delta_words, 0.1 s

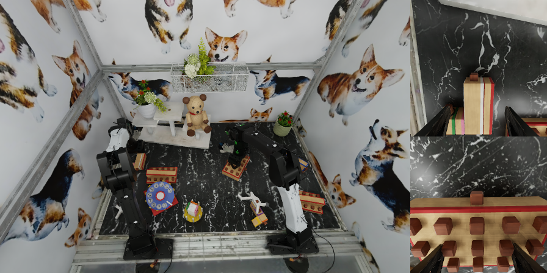R 172 812 519, 3 100 -5, 52 3 85, 77. L -384 806 586, 0 97 25, 100 -1 3, 64. Camera 884, 0 76 65, 100 0 0

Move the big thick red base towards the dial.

R left 34 up 24 near 22 tipaway 3 ccw 9 tipleft 2 close 42 L tipaway 0 open 1
